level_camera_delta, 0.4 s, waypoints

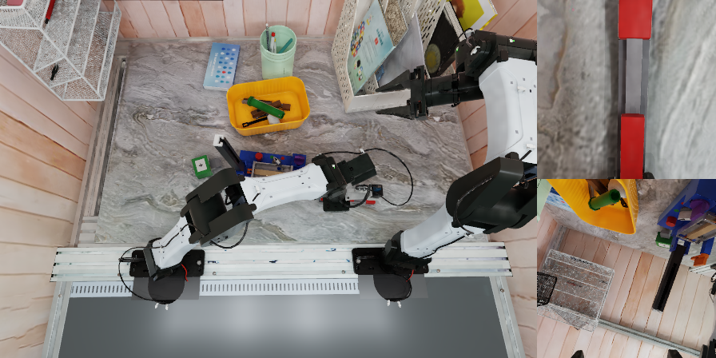R 249 553 360, -84 52 14, 3 31 -95, 46. L 194 788 190, 33 94 0, -3 1 -100, 15. Camera 808, -1 95 30, 100 1 0

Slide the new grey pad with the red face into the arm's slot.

R489473511480517521502 L495506499499500502491
